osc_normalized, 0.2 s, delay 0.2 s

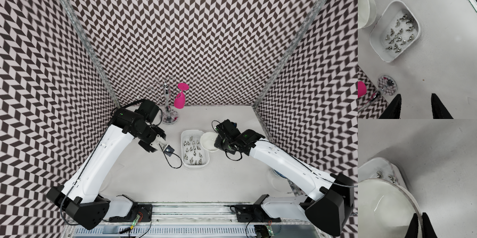R 292 -155 163, 45 1 -89, -38 -90 -20, 7. L 239 153 269, 15 -31 -94, -75 58 -31, 40. Camera -43 66 797, 63 1 -78, 0 -100 -1

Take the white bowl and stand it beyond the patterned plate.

[0.083, -0.296, -0.017, 0.003, 0.001, -0.328, 1.00, 0.000, -0.003, 0.000, -0.001, -0.002, -0.004, 0.10]
